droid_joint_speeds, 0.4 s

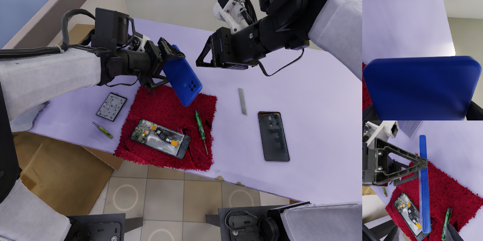R joints 9 91 82 -55 -29 3, 355 -88 207, 29 55 -78, 30 -83 -47, 46. L joints -16 107 66 -5 43 -58, 412 -8 123, 31 -80 -52, 22 -47 86, 84. Camera 50 -3 556, 42 -4 -91, -5 -100 2

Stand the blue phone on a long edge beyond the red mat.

[0.05, 0.09, -0.05, 0.16, -0.03, 0.03, 0.51, -0.01, 0.00, -0.01, 0.02, -0.02, -0.01, 0.35]
